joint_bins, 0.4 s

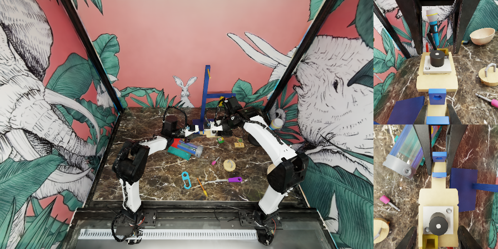R joints 24 102 102 -64 -13 -71, 378 -105 223, 30 37 -88, 94 6 34, 48. L joints -23 111 67 26 57 37, 389 -22 184, 12 -98 -17, -93 -6 -35, 20. Camera -106 52 886, 62 0 -78, 0 -100 0

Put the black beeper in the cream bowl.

129 129 122 136 129 129 125 128 128 128 128 128 128 0
